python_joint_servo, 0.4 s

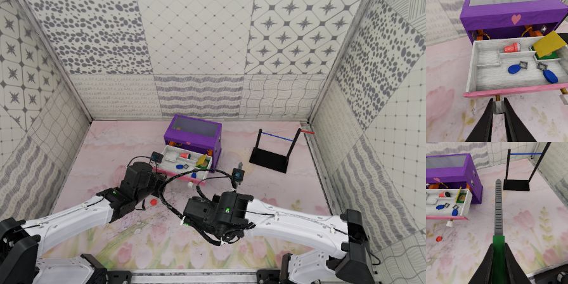R joints 73 79 71 -78 47 88, 188 -120 227, 70 -18 -69, -28 -96 -4, 17. L joints -34 74 37 -1 -10 -5, 322 126 138, 73 -29 -61, -38 -92 -2, 18. Camera -117 -56 884, 63 -1 -78, -1 -100 1
right.servo_j([1.271, 1.379, 1.240, -1.359, 0.818, 1.529])
right.gripper.move(0.017)
left.servo_j([-0.592, 1.297, 0.654, -0.018, -0.178, -0.091])
left.gripper.move(0.018)

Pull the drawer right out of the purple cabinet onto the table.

right.servo_j([1.274, 1.401, 1.241, -1.371, 0.832, 1.532])
right.gripper.move(0.000)
left.servo_j([-0.664, 1.104, 0.553, -0.067, -0.248, -0.155])
left.gripper.move(0.000)
